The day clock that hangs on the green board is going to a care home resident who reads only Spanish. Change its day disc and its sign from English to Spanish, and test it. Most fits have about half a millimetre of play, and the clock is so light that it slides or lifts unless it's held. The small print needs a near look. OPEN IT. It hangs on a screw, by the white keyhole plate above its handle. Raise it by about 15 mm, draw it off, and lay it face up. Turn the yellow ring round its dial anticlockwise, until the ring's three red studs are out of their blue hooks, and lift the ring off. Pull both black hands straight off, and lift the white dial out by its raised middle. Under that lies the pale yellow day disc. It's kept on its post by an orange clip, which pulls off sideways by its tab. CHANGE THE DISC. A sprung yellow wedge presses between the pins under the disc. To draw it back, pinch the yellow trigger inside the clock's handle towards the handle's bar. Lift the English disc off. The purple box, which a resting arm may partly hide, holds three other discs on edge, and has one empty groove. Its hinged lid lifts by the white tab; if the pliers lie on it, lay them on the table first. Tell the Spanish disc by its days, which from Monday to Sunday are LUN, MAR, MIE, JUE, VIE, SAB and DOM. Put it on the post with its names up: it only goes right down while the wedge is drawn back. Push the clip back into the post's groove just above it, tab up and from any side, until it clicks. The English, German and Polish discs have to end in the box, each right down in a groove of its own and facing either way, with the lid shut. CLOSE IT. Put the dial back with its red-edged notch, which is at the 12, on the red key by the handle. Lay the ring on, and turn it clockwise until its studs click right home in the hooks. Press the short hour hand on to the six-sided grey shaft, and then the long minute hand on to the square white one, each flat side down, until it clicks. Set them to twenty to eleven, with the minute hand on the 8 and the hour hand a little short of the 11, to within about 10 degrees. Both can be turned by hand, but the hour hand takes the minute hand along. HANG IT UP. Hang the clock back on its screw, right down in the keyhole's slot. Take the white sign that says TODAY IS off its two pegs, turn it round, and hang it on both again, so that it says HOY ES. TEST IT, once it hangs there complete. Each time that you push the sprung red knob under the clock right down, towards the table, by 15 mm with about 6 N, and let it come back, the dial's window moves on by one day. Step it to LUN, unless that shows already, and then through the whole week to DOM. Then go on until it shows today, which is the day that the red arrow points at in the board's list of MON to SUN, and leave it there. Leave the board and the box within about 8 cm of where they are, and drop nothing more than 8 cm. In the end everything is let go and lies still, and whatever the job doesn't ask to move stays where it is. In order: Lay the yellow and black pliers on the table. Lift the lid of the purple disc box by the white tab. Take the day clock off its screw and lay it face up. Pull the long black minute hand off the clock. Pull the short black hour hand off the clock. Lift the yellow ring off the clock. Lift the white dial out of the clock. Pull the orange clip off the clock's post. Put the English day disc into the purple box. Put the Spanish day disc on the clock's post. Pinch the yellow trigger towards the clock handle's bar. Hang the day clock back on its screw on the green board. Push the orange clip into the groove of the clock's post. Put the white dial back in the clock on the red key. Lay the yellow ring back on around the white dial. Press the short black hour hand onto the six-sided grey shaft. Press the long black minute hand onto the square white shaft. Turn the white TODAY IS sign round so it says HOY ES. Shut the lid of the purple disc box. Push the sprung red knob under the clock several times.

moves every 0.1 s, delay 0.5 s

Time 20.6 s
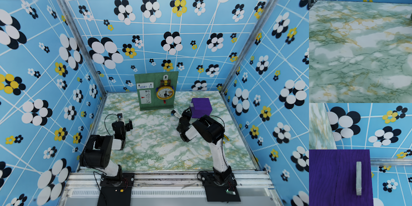C550 R561698397547498588502400497040 L435704378487535593599501514094

R500507506497498499500
R498506502497499499486
R498503501497499499486
R498502500497499499479
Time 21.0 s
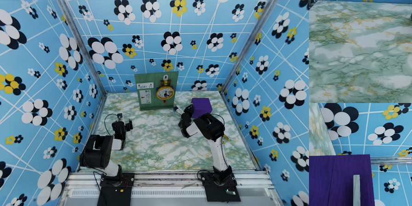C550 R566698405550497587503400495040 L435704378487535593599501514094

R498500500498499499486
R499494500498499504493
R501489500499500508500
R504480500500500514500
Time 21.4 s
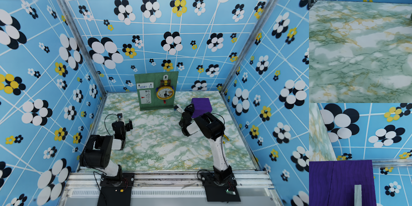C550 R567698407549497587503400495031 L435704378487535593599501514094

R507473499501500518500
R510469498501500522500
R513469497501499525500
R514472497501499527500
